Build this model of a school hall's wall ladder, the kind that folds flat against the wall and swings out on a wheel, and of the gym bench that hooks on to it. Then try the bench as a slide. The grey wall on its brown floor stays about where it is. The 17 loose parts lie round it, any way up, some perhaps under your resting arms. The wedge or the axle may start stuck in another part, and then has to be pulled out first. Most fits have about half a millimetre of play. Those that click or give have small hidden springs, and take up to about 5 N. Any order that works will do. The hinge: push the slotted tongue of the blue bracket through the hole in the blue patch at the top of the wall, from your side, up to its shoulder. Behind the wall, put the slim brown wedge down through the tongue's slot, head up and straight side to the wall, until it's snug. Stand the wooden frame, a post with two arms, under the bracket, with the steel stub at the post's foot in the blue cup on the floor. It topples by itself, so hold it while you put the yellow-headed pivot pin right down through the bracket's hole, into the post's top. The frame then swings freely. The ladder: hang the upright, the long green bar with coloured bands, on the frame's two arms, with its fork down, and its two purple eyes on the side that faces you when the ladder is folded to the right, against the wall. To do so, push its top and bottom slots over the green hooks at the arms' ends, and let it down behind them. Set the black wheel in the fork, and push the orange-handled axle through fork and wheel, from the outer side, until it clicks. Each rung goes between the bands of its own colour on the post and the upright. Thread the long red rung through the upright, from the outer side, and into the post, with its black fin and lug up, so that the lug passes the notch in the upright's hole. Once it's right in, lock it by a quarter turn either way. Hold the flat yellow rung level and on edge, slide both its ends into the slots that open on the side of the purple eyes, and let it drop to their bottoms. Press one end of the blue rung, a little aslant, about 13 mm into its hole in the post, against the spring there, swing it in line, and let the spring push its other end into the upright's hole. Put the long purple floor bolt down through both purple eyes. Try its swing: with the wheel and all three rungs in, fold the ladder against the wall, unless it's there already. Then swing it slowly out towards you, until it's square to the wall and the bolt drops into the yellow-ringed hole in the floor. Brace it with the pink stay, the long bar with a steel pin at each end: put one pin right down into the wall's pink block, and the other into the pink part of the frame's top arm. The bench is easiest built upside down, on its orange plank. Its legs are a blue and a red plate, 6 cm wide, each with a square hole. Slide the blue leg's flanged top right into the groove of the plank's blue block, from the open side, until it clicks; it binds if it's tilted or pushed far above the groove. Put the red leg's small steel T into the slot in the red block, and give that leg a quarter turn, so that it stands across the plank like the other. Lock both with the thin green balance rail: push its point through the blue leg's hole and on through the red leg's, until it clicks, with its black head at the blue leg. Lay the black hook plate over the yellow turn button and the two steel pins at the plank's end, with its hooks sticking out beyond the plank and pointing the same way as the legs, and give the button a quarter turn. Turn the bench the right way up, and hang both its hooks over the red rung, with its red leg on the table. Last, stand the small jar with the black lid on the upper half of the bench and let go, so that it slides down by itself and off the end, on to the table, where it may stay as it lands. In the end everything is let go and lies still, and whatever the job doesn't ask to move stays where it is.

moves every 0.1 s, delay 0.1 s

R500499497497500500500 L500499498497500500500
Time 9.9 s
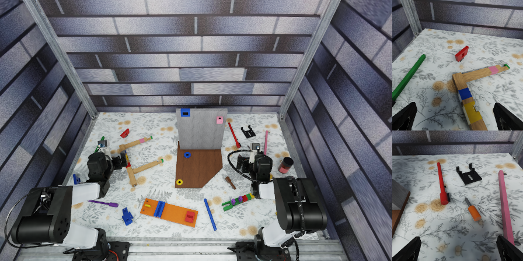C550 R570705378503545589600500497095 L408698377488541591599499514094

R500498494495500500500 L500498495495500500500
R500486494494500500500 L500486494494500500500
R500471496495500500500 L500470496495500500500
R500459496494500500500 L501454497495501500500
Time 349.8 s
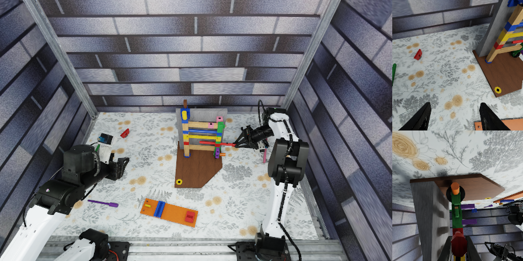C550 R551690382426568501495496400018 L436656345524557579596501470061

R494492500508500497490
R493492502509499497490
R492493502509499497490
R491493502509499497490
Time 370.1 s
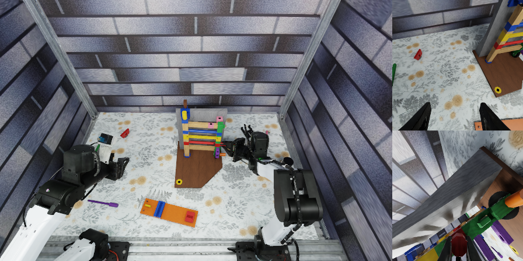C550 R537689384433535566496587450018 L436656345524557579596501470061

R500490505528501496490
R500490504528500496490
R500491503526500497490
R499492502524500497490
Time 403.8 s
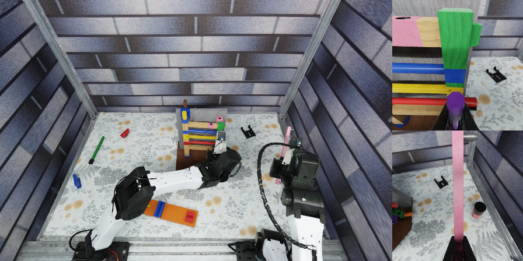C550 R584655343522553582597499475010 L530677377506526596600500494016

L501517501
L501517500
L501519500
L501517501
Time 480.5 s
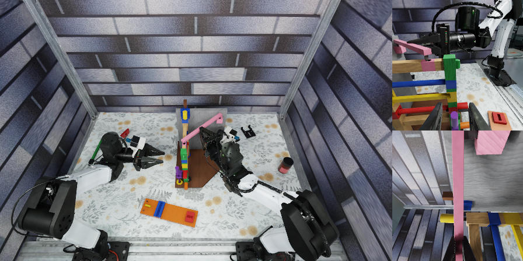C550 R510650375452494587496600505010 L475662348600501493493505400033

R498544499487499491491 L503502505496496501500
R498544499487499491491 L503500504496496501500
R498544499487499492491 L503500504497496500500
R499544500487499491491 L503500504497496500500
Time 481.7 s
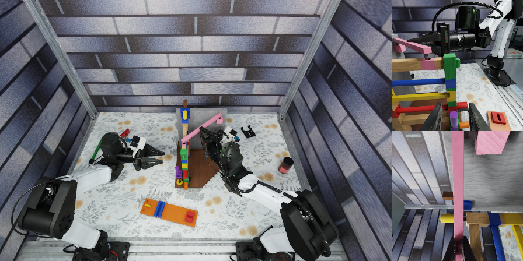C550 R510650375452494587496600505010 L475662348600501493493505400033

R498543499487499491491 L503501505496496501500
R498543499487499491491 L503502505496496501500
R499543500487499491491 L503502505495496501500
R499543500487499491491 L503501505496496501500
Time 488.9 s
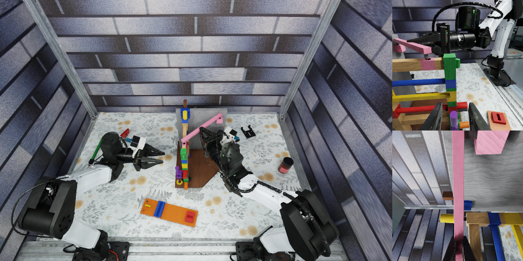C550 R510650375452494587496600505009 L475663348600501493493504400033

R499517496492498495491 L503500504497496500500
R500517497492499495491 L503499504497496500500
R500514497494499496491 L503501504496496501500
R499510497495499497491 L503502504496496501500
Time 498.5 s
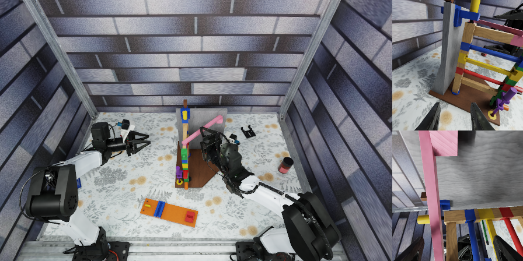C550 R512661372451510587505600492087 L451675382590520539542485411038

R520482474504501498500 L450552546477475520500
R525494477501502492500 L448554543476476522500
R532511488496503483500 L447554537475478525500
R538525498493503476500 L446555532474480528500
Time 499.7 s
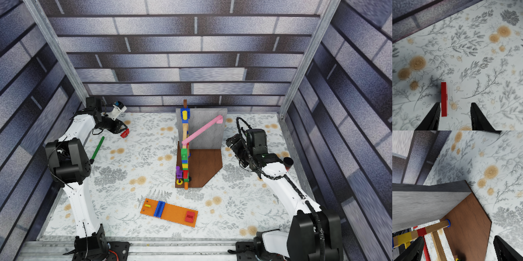C550 R549681374475572565567561458087 L409696418532580550584500446038

R528518534491466472500 L486528501490494509500
R526519536493463474500 L492524498492495506500
R524522540496461476500 L496520496493496505500
R524523544498460478500 L498516497494497504500
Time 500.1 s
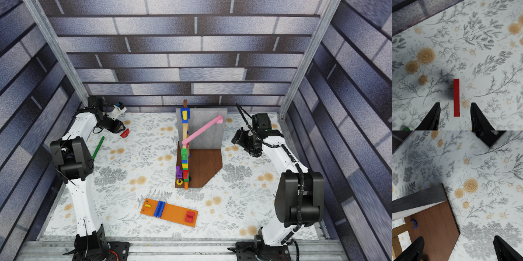C550 R559691384477587543590536474087 L406700419527584547585502448038

R524523550502460480500 L499516498495497503500
R525522556505461482500 L500516498495497503500
R526518560509465484500 L500515497495497503500
R527514563512469485500 L500515497495497503500
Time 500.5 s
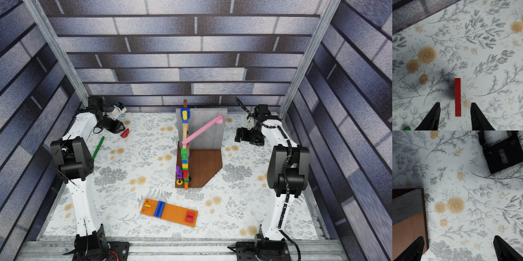C550 R567701399479593531598520506087 L406701419526584547585503448038

R527509561515475487500 L500515497495497502500
R527504560517480489500 L500514497495497502500
R525502555517485491500 L500515497495497502500
R523500552517489492500 L501514497495497502500
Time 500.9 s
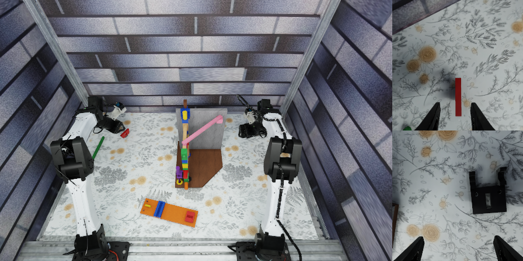C550 R575706414481592535596509527087 L406701419526584547586503448038

R517502545515492494500 L501515497495497502500
R513503542514494495500 L501515497495497502500
R509501535512496497500 L501515497495497502500
R506499530511497497500 L500514497495497502500
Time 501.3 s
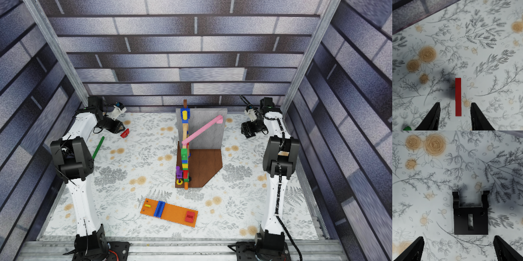C550 R578709421482590539594504533087 L406701419526584547586503448038

R505496525510498498500 L501515497495497502500
R505495524510498498500 L500513497495497502500
R505495523510499498500 L500511498496498502500
R504496521510499499500 L499510498496498501500
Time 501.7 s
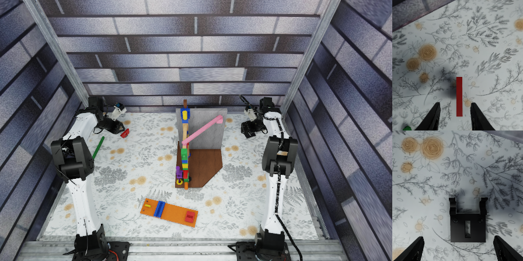C550 R578710423482590539594504534087 L405702419525585546586503449038

R504496521509499499500 L499509497496498501500
R504496520509499499500 L500508498497498501500
R504496519509499499500 L501507498497498501500
R504496519509499499500 L501507498497498501500
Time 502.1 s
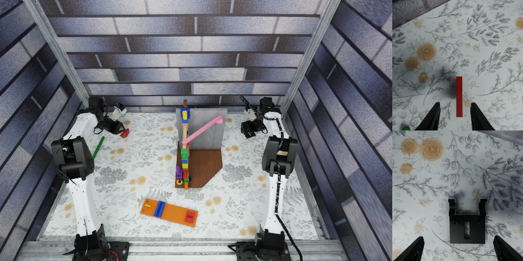C550 R578710423483590540594503534087 L405703419525585546586503449038

R504496519509499499500 L501507498497498501500
R504496519509499499500 L501507498497498501500
R504496519509499499500 L501507498497498501500
R503497517508499499500 L500507498497498501500
R503497515507499499500 L500506498498498501500
R503498514506499499500 L501504499
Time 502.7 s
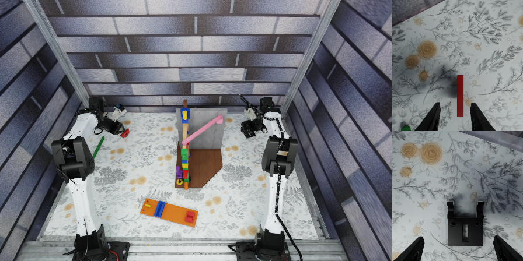C550 R579709424483589542594502534087 L404704419523586545586503450038

R503498514506499499500 L502502499
R503498514506499499500 L502501499
R503497514506500499500 L503501499
R503496514506500499500 L503501499
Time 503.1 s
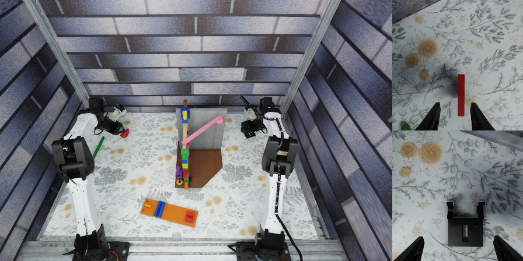C550 R579710424483589542594502534087 L404704419523587545587503450038

R503496513506500499500 L503501499
R503494513506500499500 L503501499
R503494513506500499500 L503501499
R503494512506500500500 L503501499
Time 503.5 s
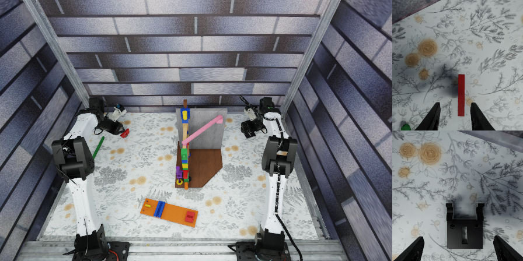C550 R579710425483589542594502534087 L404704419523587545587503450038

R503494512506500500500 L502501499
R502495512506500500500
R502495511505500499500
R502495511505500499500
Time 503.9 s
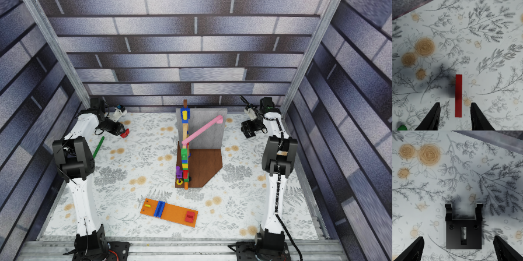C550 R579710425483589543594501534087 L405705418523587544587502450038

R502496510505500500500 L500498501
R502495510505500500500 L500498501
R501496510505500500500 L500498501
R501500512505500500500 L502502504
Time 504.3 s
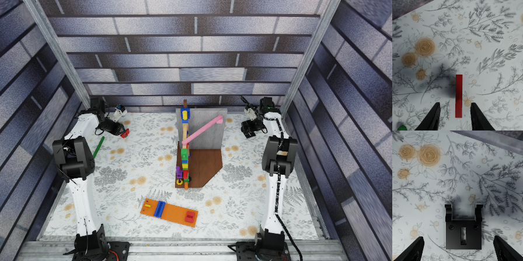C550 R579710425483589543594501534087 L405705418523587544587502451038

R500504514504500500500 L505507507501501499500
R500509517504500500500 L506512509
R500512519505500500500 L507517510
R499510518505500500500 L507519509
R499503516506500500500 L505514507
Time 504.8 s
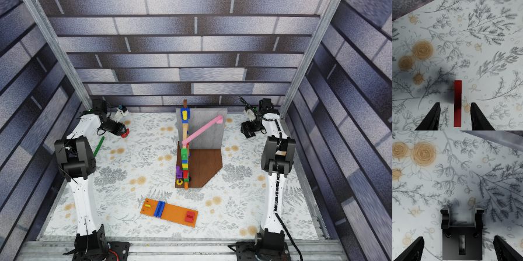C550 R579715427483589542594502534087 L407709420523587544587502450038

R499499517506500499500 L503510507
R499498517506500499500 L502509506
R499500518506500500500 L502512506499500500500
R500503515505501500500 L502513505
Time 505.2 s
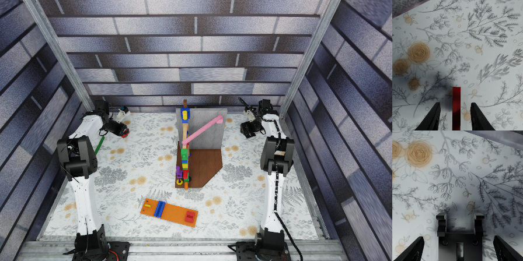C550 R580716429483589543594501534087 L408710421523586545587503450038

R499502513505501500500 L502511505
R499500513505501500500 L501506505
R499498513505500500500 L501502506
R498499513505500500500 L500501506
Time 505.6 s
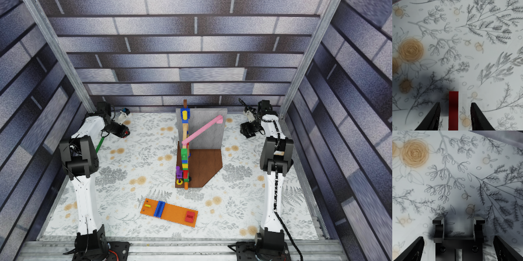C550 R580718429483589543594501534087 L408714421523587543587501450038

R498499512505500500500 L501501506
R498498512505500500500 L500502506
R498497512505500500500 L500502506
R498497511504500500500 L500502505
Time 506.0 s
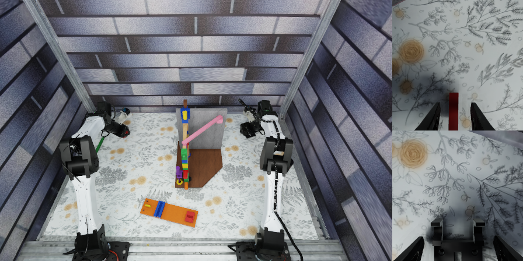C550 R580719430483588543594501534087 L408714421523587543587502450038

R498497511504500500500 L500501505
R498497510504500500500 L500501505
R498497508504500500500 L500501505
R498498508504500500500 L500501505
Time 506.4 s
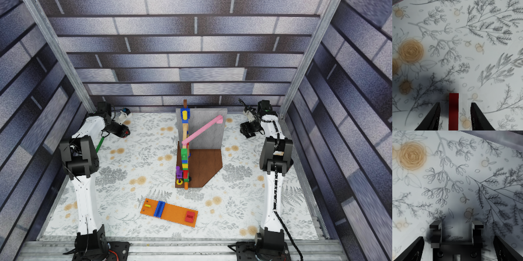C550 R580718431483588544594501534087 L408714421523587543587502450038

R497498508504500500500 L500501505
R497497508504500500500 L500501505
R497498508503500500500 L500501504
R498498508503500500500 L500500504
R498498508503500500500 L500500504
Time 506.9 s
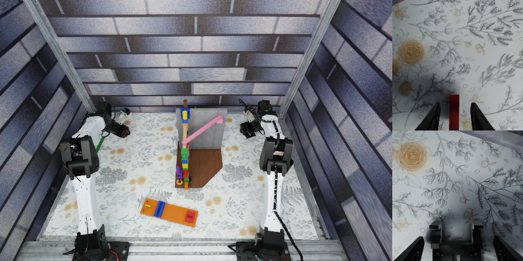C550 R580718431483588544594501534087 L408714422523587543587502450038

R497498508503500500500 L500500503
R497497507503500500500
R498497507503500500500
R497497507503500500500
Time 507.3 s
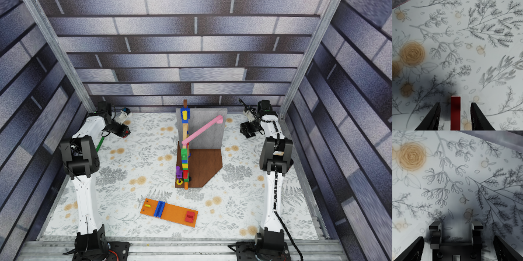C550 R580719431483588544594501534087 L408714423523587544587502450038

R497497507503500500500
R497497507503500500500
R498497507503500500500
R498497507503500500500
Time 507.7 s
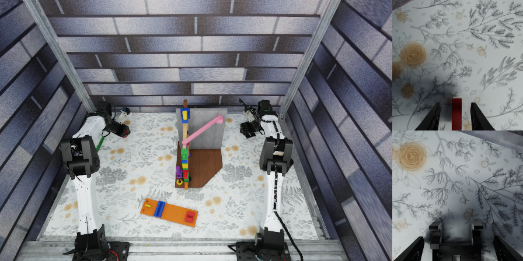C550 R580719431483588544594501534087 L408714423523587544587502450038

R498497507503500500500
R497497507503500500500
R497497507503500500500
R498497507503500500500
R498497507503501500500
R499497507503501500500
R499498507503501500500
R499499504502500500500
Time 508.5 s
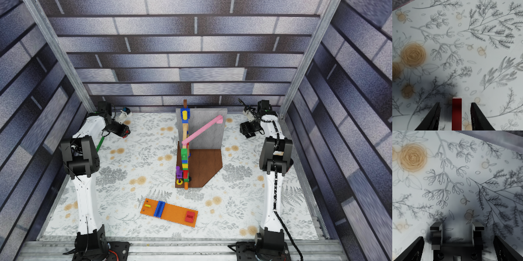C550 R580718431483588545594501534087 L408714423523587544587502450038

R498500502501500500500
R498500502
R498500502
R498500502
R498500503
R499499503
R499499504
R499499505502500500500
R499499504
R499500503
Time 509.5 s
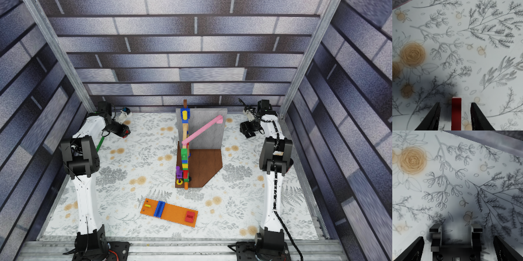C550 R580718432483588545594500534087 L408714423523587544587502450038

R499499504
R499499504
R499499503
R498500502
R498500502
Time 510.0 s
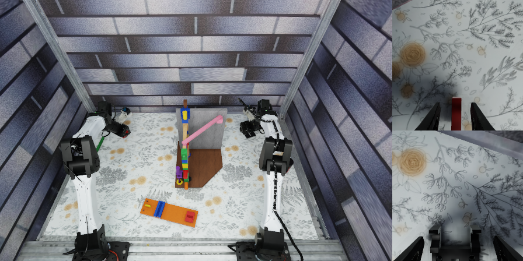C550 R580718432483587546594500534087 L408714423523587544587502450038

R498500502
R498500502
R499500502
R498500502
R498500502
R498500502
R498500502
R498500502
hold
R499499501501500500500
R500497501
R500497501
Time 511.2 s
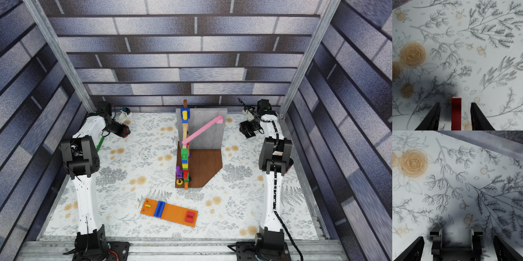C550 R579718433483587546594500534087 L408714423523587544587502450038

R501497501
R501498501
R501498501
R501498501
R501499501
hold
R501499500
R500500500
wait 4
R500497500
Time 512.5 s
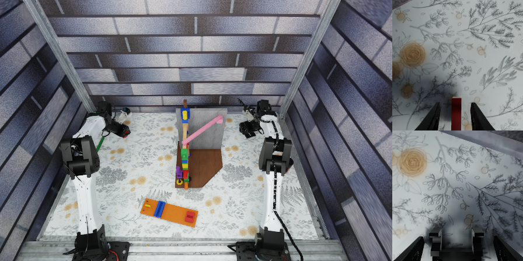C550 R579719433483587546594500534087 L408714423523587544587502450038

R500497500
R500497499
R500498499
R500497499
R500497499
R500497499
R500498499
R500498499
R500497499
R500498499
R500497499
R500497499
R500498499
R500498499
R500498499
R500497499
R500497499
R500498499
R500498499
R500497499
R500498499
R500497499500500500460 L500500500500501500461
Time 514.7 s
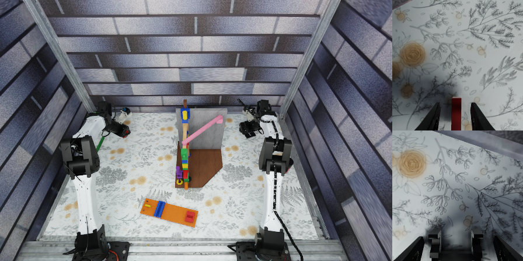C550 R579719433483587547594500534087 L408714423523587544587502450038

R500497499500500500460 L500500500500501500461
R501498498500500500460 L500500500500500500482
R501498498500500500460 L500500499500500499491
R501498498500500500460 L500500499500500499491
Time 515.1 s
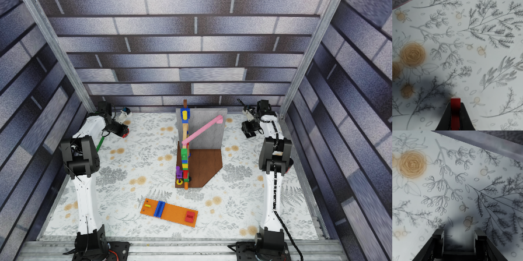C550 R579719433483587547594500534058 L408714423523587544587502450010

R501498498500500500460 L500500499500500500491
R501498498
R501498498
R501498498
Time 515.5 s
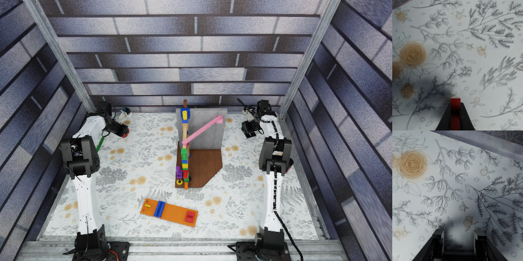C550 R579719433483587547594500534058 L408714423523587544587502450010

R501498498
R501498498
R501498498
R500498498
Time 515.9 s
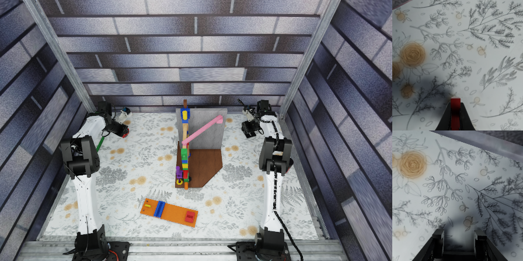C550 R579719433483586547594500534058 L408714423523587544586502450010

R501498498
R501498498
R500498498
R501498498
R501498498
R500498498
R501498498
R501498498
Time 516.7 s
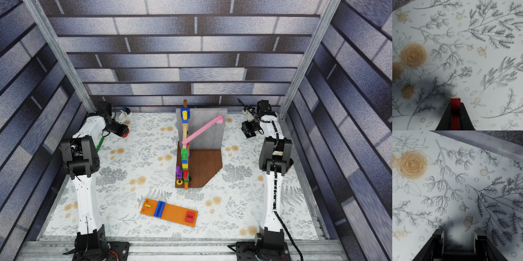C550 R579719433483586547594500534058 L408714423523587544586502450010

R501498498
R501498498
R501498498
R500498498
R501498498
R501498498
R501498498
R501498498
R501498498
R501498498
R500498498 L501494496498500499491
R500498498 L501488493496500499491
R500498498 L503476488495501499491
R501498498 L504465485494501498491
R501498498 L513452479494503498491
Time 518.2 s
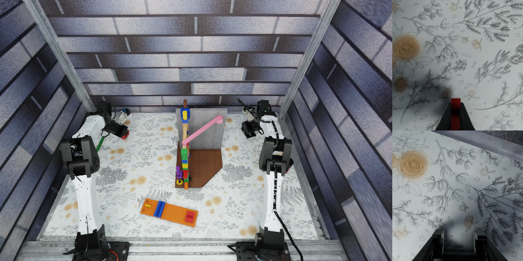C550 R579719433483586547594500534058 L409713418525590536586496450010

R501498499 L521441474495505497491
R500498499 L535434463495509495491
R500498499 L546430457495512494491
R501498499 L554432453497514492491
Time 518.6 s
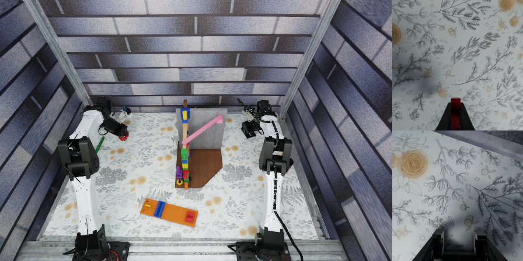C550 R579719433483586547594500534058 L416701407529593524584488446010

R501498499 L558437451497515492491
R501498499 L559445448497516491491
R501498499 L559451446497516491491
R501498499 L559457444497517491491
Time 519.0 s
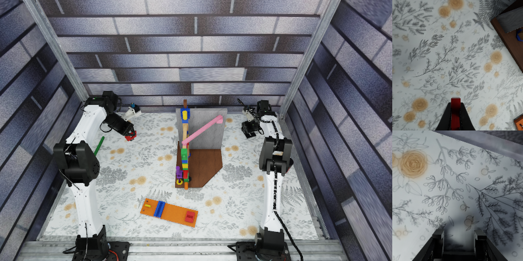C550 R579719433483586547594500534058 L435685392537592515573481435010

R501498499 L558457444498517492491
R500498499 L557458444501517492491
L556459443502518491491
R500498499 L553461441503518491491
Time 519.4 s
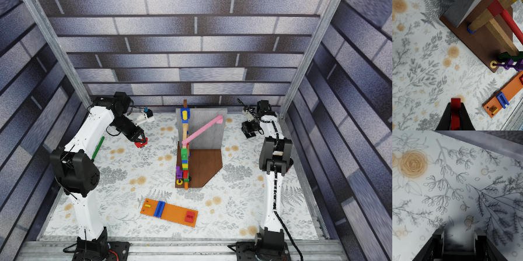C550 R579719433483586547594500534058 L453675373543590504559474424010

R500498499 L552462441505519491491
R501498499 L550467440506519492491
R501498499 L549470439507520492491
R501498499 L548475440509521491491
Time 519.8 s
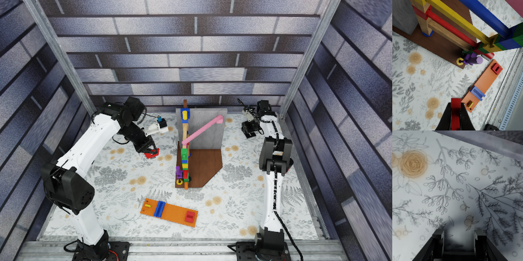C550 R579719433483586547594500534058 L469667352547588496540474412010

R500498499 L547479442511521491491
L548488446514522490491
L551494451517522489491
L552509459518522489490
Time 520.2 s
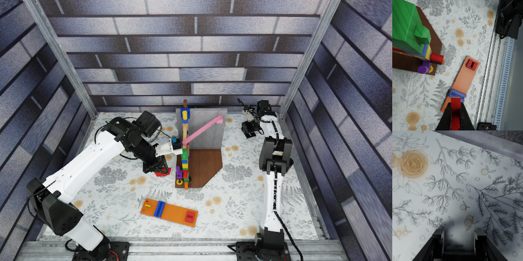C550 R579719433483586547594500534058 L483666329549586488513479403010

L554520467519520489490
L551534478518517491490
L550541485517515491490
L543541494516511491490
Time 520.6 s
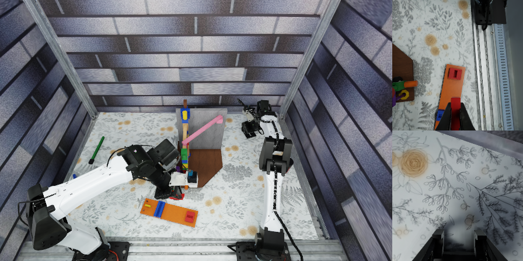C550 R579719432483587547594500534058 L494680313547587484488488401010

L539541499514509491490
R500498501 L533539504511507492490
R500499501 L529537505510506493490
R501499501 L524530506508504494490
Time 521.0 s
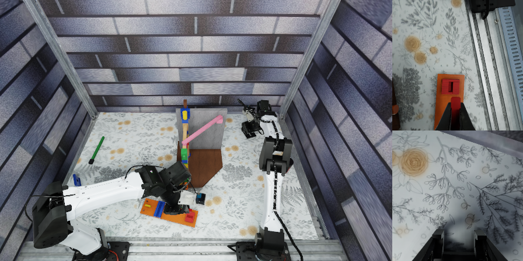C550 R579719432483587546594500534058 L499697308544588485479494402010

R501499502 L521524505507503494490
R501499502 L519513507506502494490
R501498502 L516507508505502494490
R501498502 L515501508504501494490
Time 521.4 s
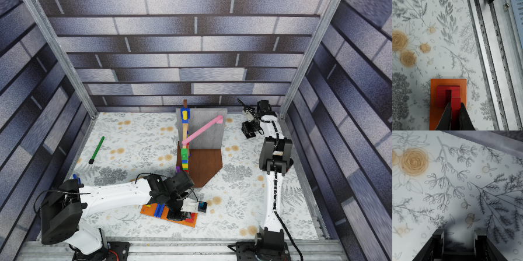C550 R579719432483587546594500534058 L500706307544589486477496403010

R501499502 L514499507504501495490
R500499502 L513498507503501495490
R500499502 L512498506503501496490
R501498502 L512498506503501496490
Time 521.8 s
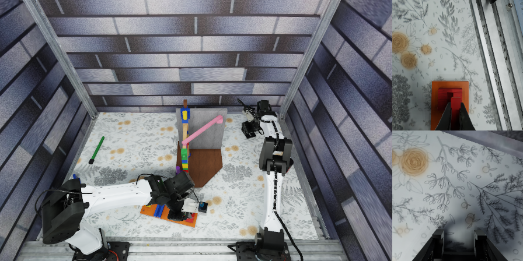C550 R579719432483587546594500534058 L500706307545588487477497403010

R501499502 L511497506503501496490
R501499502 L511497506503501496490
R501499502 L511497505503501496490
R501498502 L511497505503501496490
R501499502 L511497506503501496490
R500499502 L511496506503501496490
R501499502 L512496506503501496490
R501499502 L512496506503501496490
R501498502 L512496506503501496490
R500498502 L512496505503501496490
R500498502 L512496505502501496490
